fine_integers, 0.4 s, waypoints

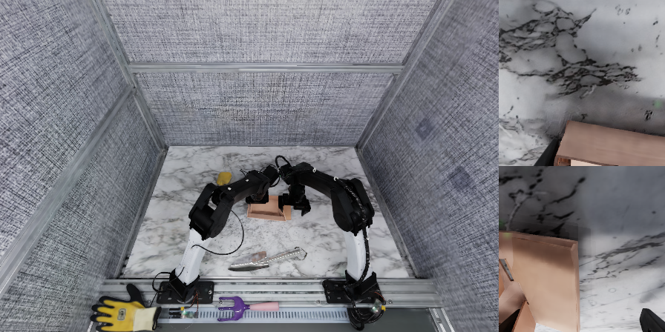R 309 -122 20, -22 1 -98, -10 -100 1, 90. L 378 44 18, 27 8 -96, 3 -100 -7, 40. Camera -124 72 881, 64 0 -77, 0 -100 0
30900,-12202,1998,31187,-1519,-3466,8972,37797,4421,1776,-30369,-301,-4273,4025

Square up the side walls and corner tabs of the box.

33060,-12312,2412,31626,-1537,-2169,9037,37421,4079,523,-30779,-150,-3416,4010
